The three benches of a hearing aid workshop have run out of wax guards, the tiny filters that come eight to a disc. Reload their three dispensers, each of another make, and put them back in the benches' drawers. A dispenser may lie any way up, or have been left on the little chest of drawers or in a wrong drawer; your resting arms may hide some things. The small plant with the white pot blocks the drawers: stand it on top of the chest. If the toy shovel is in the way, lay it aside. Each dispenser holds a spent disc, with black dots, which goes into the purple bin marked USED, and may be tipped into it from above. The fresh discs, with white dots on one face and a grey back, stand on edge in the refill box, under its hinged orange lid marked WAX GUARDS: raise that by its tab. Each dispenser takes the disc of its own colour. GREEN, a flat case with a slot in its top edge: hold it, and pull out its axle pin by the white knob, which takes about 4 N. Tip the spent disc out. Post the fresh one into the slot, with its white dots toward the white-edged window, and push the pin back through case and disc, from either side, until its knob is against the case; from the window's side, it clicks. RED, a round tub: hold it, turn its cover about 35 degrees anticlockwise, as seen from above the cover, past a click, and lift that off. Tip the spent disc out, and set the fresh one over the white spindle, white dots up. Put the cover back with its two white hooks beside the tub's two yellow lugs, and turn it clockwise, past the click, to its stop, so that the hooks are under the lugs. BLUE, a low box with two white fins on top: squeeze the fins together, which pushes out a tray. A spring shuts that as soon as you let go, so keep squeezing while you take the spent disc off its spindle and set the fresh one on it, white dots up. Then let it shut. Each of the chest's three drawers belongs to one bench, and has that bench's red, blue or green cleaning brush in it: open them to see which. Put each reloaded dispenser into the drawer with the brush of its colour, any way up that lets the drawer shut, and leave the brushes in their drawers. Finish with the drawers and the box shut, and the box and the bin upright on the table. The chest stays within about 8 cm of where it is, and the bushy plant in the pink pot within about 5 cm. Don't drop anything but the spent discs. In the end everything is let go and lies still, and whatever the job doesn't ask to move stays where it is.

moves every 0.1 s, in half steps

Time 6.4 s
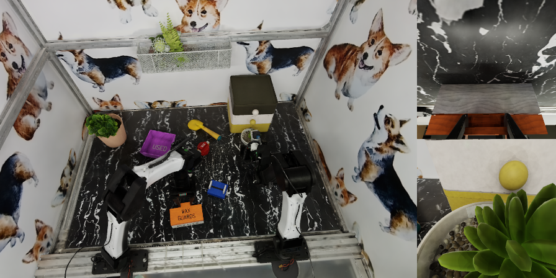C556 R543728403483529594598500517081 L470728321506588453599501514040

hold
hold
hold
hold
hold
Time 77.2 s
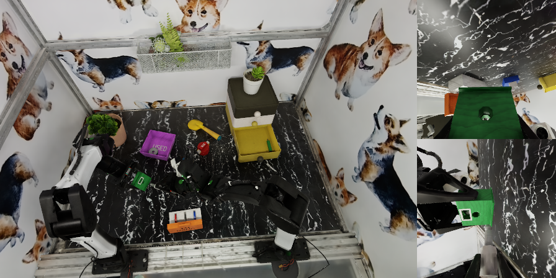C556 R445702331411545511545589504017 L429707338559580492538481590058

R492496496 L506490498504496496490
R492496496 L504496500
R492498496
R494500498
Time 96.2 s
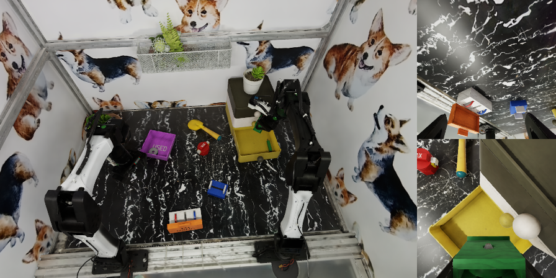C556 R551695401463587532554492584058 L426701341524596489543500590086

R489556481482496509490
R489540485486496509490
R488516495494496510490
R488512497494498510490
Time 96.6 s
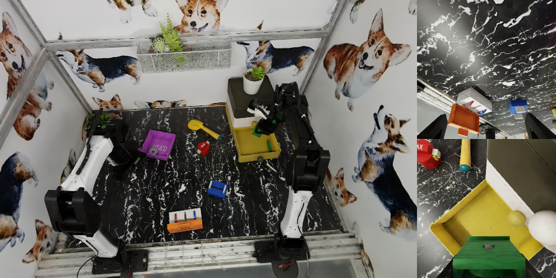C556 R551699399462588528553496585058 L426701341524596489543500590086

R486514495494498510490
R486514493492498510490
R490514496492498508490
R494514496494500506490
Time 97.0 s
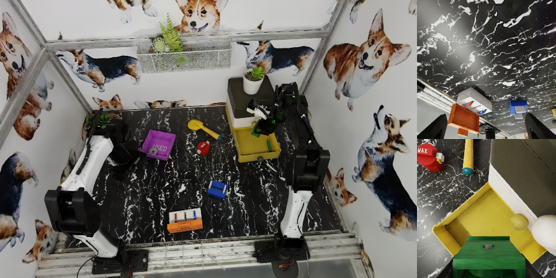C556 R549699399459587527552498585058 L426701341524596489543500590086

R496512496494500504490
R498506498
R498506498
hold
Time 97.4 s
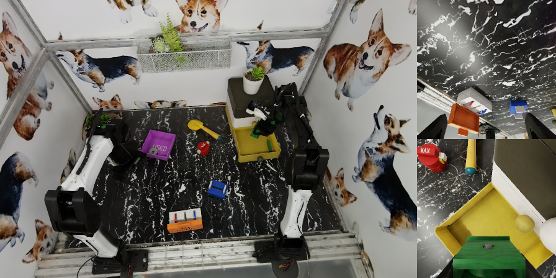C556 R549701399458587525552501585058 L426701341524596489543500590086

hold
hold
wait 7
R504514510506500498490
R503530518510500496490
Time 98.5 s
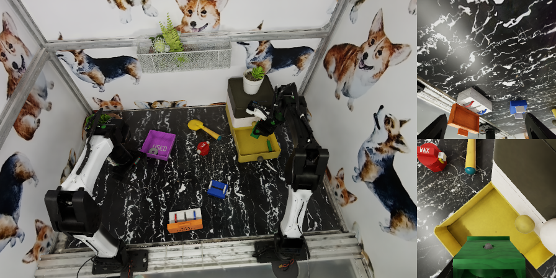C556 R549701399458587525552500585058 L426701341524596489543500590086

R503552518510500496490
R503560514508500496490
R505558514510502496490
R505556516510502496490
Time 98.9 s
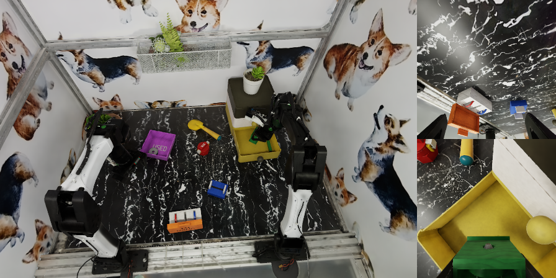C556 R549714399458588524552502585058 L426701341524596489543500590086

R505554514510502496490
R505550514512500497490
R506552510508500496490
R506554506506500496490
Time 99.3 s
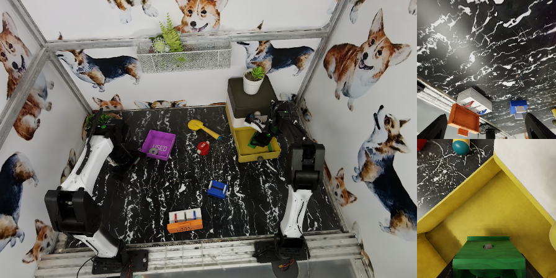C556 R549722398458587525552501585058 L426701341524596489543500590086

R504548502504500496490
R504550498500500498490
R504536498
R504524502
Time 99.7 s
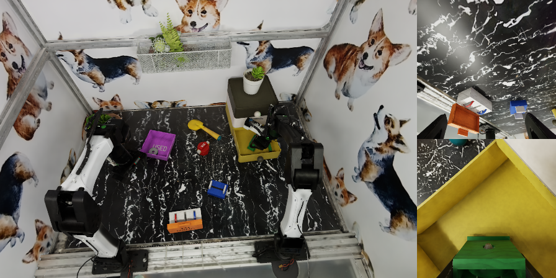C556 R549727398458587525552501585058 L426701341524596489543500590086

R504516500
R504512500
R502514498
R502514496
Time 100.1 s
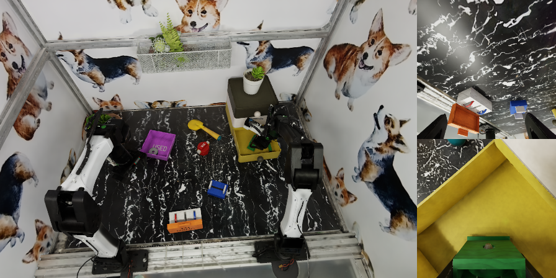C556 R549728398458587525552500585058 L426701341524596489543500590086

R502512496
R504508498
R504504502
R502504500
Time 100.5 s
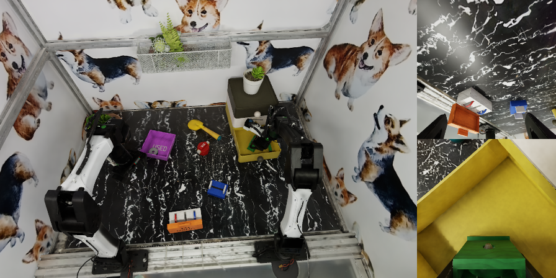C556 R549729398458587525552500585058 L426701341524596489543500590086

hold
hold
R500504490496500498514
R501506482492498498514
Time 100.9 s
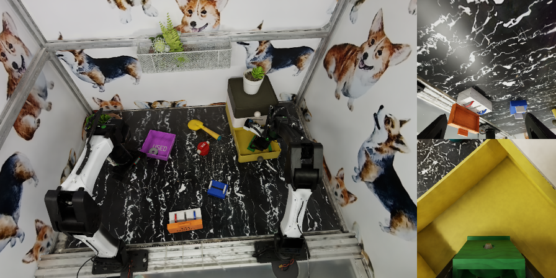C556 R549729398459587525552500585065 L426701341524596489543500590086

R509466478494498500511
R517424477498498500500
R522390497512506501500
R529362521526516499500
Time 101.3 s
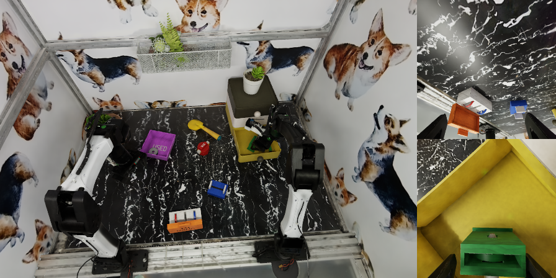C556 R551725396459588524553502585070 L426701341524596489543500590086

R524354511534536504500
R518360497536552510500
R515400469533572516500
R518434457531586521500
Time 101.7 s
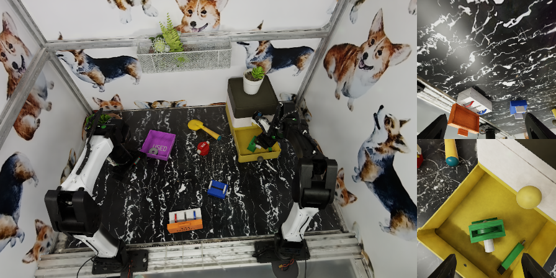C556 R553710392466583544572493569070 L426701341524596489543500590086

R520472455531594525500
R524486463535598526500
R515510469535586524500
R511526470535576520500
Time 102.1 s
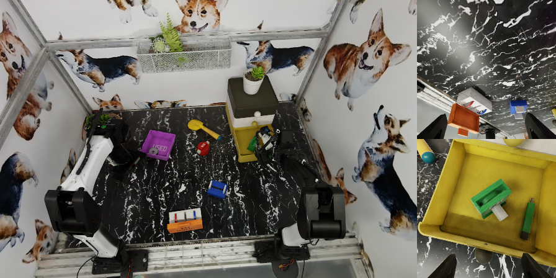C556 R555719378482578559594496534070 L426701341524596489543500590086

R512540491531554515500
R514548509528538511500
R508510544540524510500
R497480566548514510500
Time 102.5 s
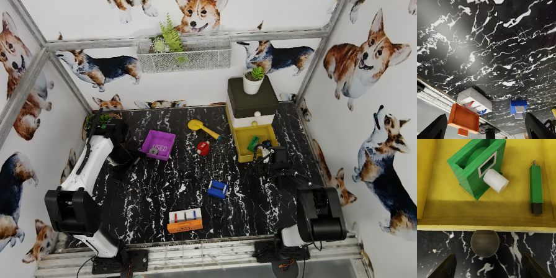C556 R556732373489575565599499517070 L426701341524596489543500590086

R488450594558508509500
R483432615566504509500
R483430621568504509500
R485428621568502509500
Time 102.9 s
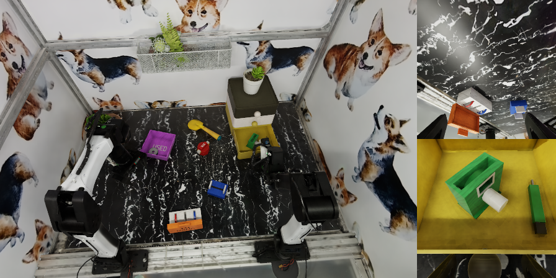C556 R554734384488561578599499515070 L426701341524596489543500590086

R485422621570502511500
R485416621572502511500
R483426615566502509500
R483438607558502509500
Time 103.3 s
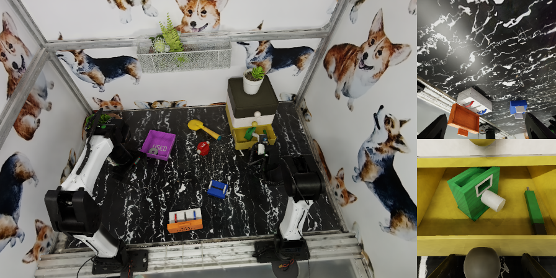C556 R552735398487545588599499515070 L426701341524596489543500590086

R486452593544502508500
R488462580534502506500
R489460572526502505500
R489458568522502505500
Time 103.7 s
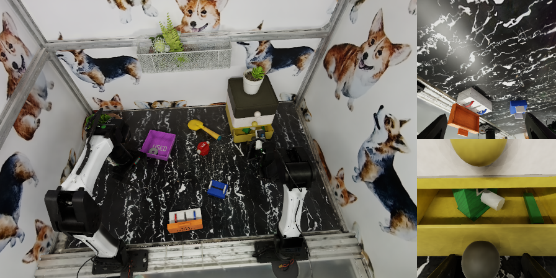C556 R551736409487536592599499515070 L426701341524596489543500590086

R489452566520502505500
R487450563520500503500
R490454548518500503500
R493462532514502503500
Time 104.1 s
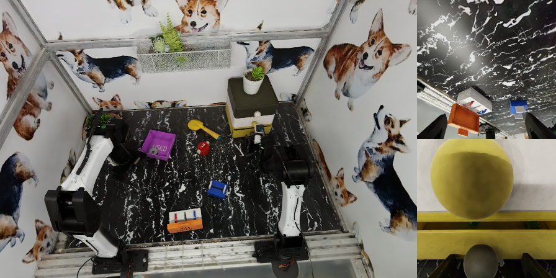C556 R550734416486532594599499515070 L426701341524596489543500590086

R493470520512502503500
R493470516510502502500
R493470516510500502500
R493470516510500502500
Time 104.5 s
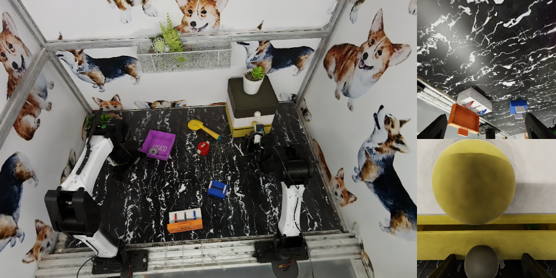C556 R550733416487531594599499514070 L426701341524596489543500590086

R495472516510500502500
R495476512510500502500
R498482508508500502500
R500488504
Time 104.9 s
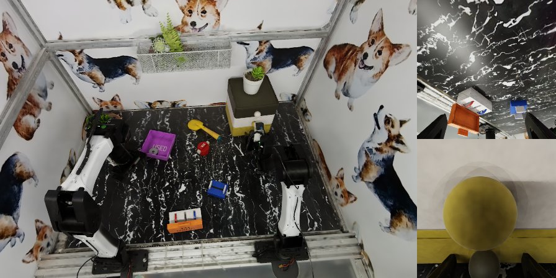C556 R549731418486529595599500514070 L426701341524596488543500590086

R500492502
R500496500
hold
hold
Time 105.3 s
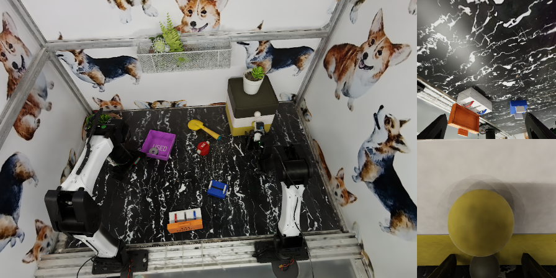C556 R549730418486526595599500514070 L426701341524596488543500590086

hold
R502506498
R502506498
R500506498
R502506498
R502506498
R503500482
R506496464502500498500
R509508440496500498500
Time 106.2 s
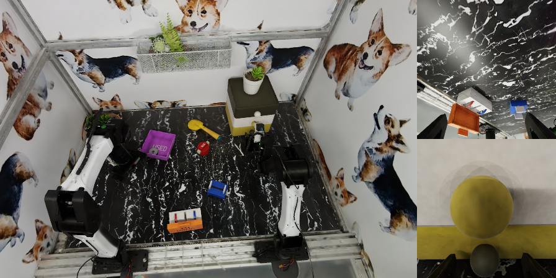C556 R550732415486528595599500514070 L426701341524596488543500590086

R513510427490500498500
R510472446494500498500
R507434470500500500500
R502404490506500500492
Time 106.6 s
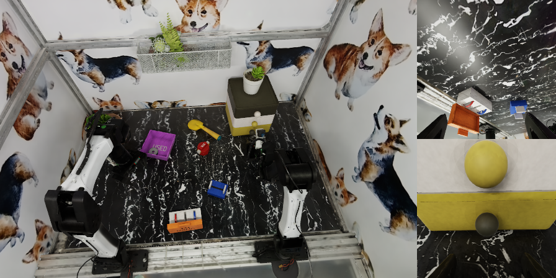C556 R550730407486531594599500514069 L426701341524596488543500590086

R502402492504500500492
R502418490502500500483
R503432488502500500487
R502462490500500500493
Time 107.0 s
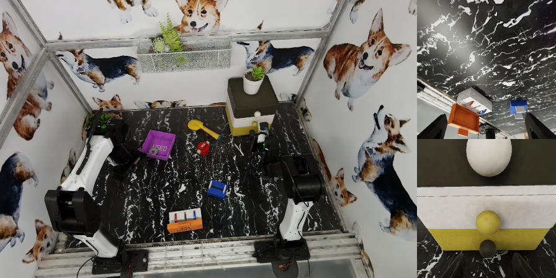C556 R550716408486526596599499514051 L426701341524596488543500590086

R502480492
R502492492
R502490494
R502488494
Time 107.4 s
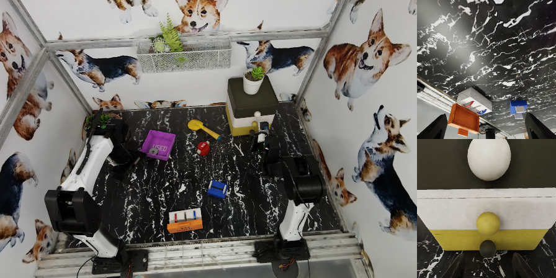C556 R550716407486527595599499514051 L426701341524596488543500590086

R502488494
R502486496
R502488496
R502496496
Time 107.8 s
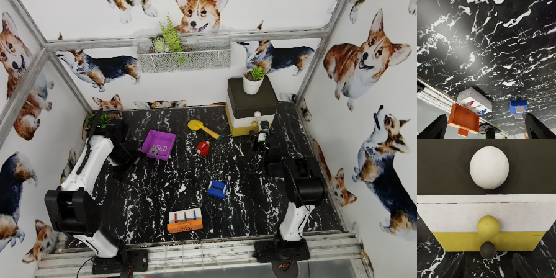C556 R550714407486526596599499514051 L426701341524596488543500590086

R502502498
R502506498
R502506498
R500504498
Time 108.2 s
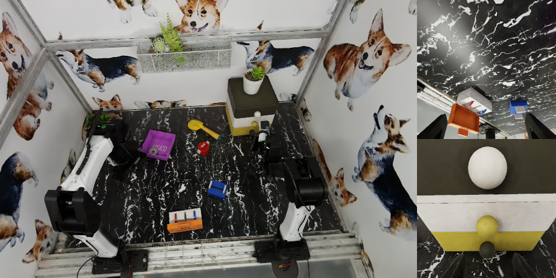C556 R550714407487527595599499514051 L426701341524596488543500590086

hold
hold
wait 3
R497500512498500500500
R497500524496500500500
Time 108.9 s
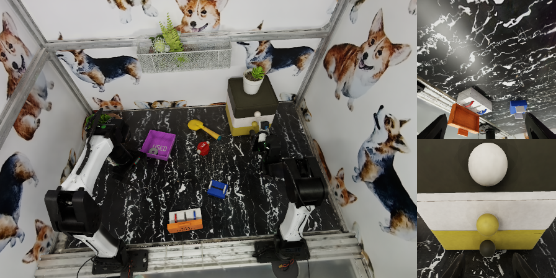C556 R550715407486527595599499514051 L426701341524596488543500590086

R494496540
R492494554
R492504554498498500500
R490516550
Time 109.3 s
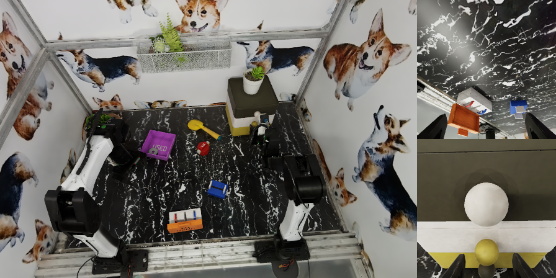C556 R550710413486525596599499514051 L426701341524596488543500590086

R493522532
R493520520
R496518510
R496518508
